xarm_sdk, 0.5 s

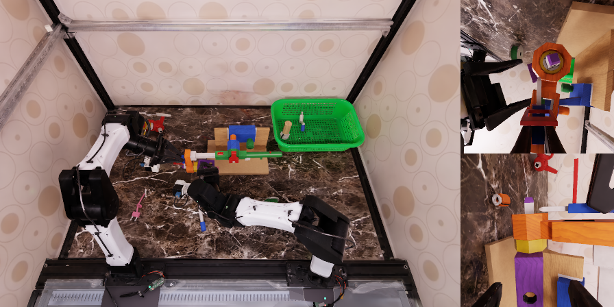R 306 76 152, 87 27 -42, 44 -4 90, 61. L 342 162 198, -5 -86 -52, 99 1 -12, 11. Camera -89 -15 912, 53 0 -85, 0 -100 0
right.set_servo_cartesian([305.8, 75.7, 152.2, 115.1, -8.8, 102.9])
right.set_gripper_position(577)
left.set_servo_cartesian([342.1, 161.5, 197.8, -166.7, 58.0, 102.1])
left.set_gripper_position(102)

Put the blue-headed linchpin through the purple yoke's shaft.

right.set_servo_cartesian([320.2, 83.3, 137.6, 115.3, -7.9, 103.4])
right.set_gripper_position(586)
left.set_gripper_position(3)
